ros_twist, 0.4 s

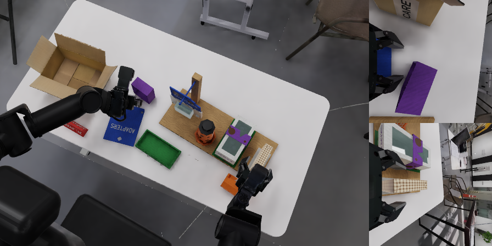R 528 -425 100, 84 -4 -54, -5 -100 0, 78. L 539 127 25, 41 11 -91, 25 -97 0, 65. Camera 188 -314 1340, 27 15 -95, 49 -87 0

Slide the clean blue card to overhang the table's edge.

right_twist: {linear: {x: -0.087, y: 0.030, z: 0.054}, angular: {x: 0.00, y: -0.04, z: -0.01}}
right_gripper: {position: 0.082}
left_twist: {linear: {x: -0.012, y: -0.003, z: -0.029}, angular: {x: 0.00, y: 0.00, z: 0.00}}
left_gripper: {position: 0.065}
